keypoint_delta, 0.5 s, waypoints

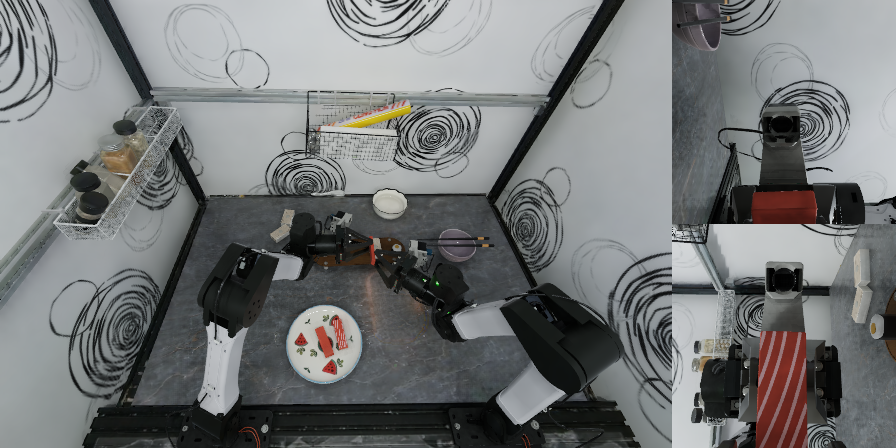R 120 631 410, -77 1 63, 1 100 0, 43. L 94 631 453, 100 0 0, 0 -100 0, 24. Camera 800, 1 77 64, 100 -1 0

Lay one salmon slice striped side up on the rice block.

R496500505502494501501503502 L501500499500512502499491501
